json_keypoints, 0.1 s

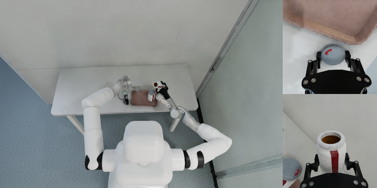R 567 -138 185, 91 41 4, 27 -67 69, 53. L 528 121 16, 0 -1 -100, -94 -33 0, 50. Camera -147 31 1257, 51 -3 -86, -1 -100 2
{"right": {"points": [457.9, -187.8, 179.7, 557.2, -113.7, 159.8, 576.9, -162.3, 210.0]}, "left": {"points": [527.8, 122.3, 136.4, 495.0, 110.0, 16.4, 561.1, 132.9, 16.4]}}

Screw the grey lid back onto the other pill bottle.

{"right": {"points": [457.8, -187.6, 179.6, 562.6, -127.2, 173.7, 571.3, -148.7, 196.0]}, "left": {"points": [527.8, 122.5, 135.5, 514.2, 117.0, 15.5, 542.0, 126.6, 15.5]}}
